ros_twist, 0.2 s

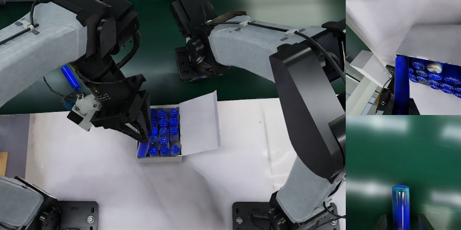R 329 -68 5, 29 6 -95, 21 -98 0, 37. L 141 34 119, -48 -44 -76, 88 -24 -42, 17. Camera -21 -26 685, 33 2 -94, 1 -100 -2

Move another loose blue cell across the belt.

right_twist: {linear: {x: 0.000, y: 0.001, z: 0.005}, angular: {x: 0.00, y: -0.01, z: 0.00}}
right_gripper: {position: 0.038}
left_twist: {linear: {x: 0.000, y: 0.001, z: -0.002}, angular: {x: 0.00, y: 0.00, z: 0.00}}
left_gripper: {position: 0.001}
